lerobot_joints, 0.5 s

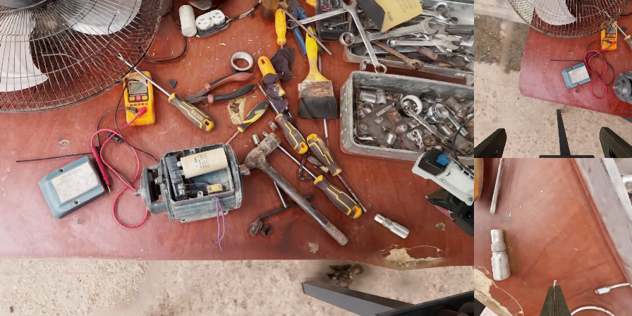R joints -18 69 39 -49 -10 -61, 210 -346 64, 22 11 -97, 69 -72 8, 2. L joints 13 77 97 -84 6 12, 272 358 306, 44 1 -90, 1 -100 0, 92. Camera 191 70 573, 28 -15 -95, -18 -98 10
{"right_j1.pos": -18.0, "right_j2.pos": 69.3, "right_j3.pos": 38.6, "right_j4.pos": -49.0, "right_j5.pos": -10.1, "right_j6.pos": -61.4, "right_grip.pos": 2, "left_j1.pos": 13.3, "left_j2.pos": 77.1, "left_j3.pos": 97.3, "left_j4.pos": -84.4, "left_j5.pos": 5.7, "left_j6.pos": 11.8, "left_grip.pos": 100}

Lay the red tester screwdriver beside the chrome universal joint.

{"right_j1.pos": -20.1, "right_j2.pos": 74.6, "right_j3.pos": 35.3, "right_j4.pos": -43.4, "right_j5.pos": -11.2, "right_j6.pos": -65.2, "right_grip.pos": 0, "left_j1.pos": 13.3, "left_j2.pos": 77.1, "left_j3.pos": 97.3, "left_j4.pos": -84.4, "left_j5.pos": 5.7, "left_j6.pos": 11.8, "left_grip.pos": 100}
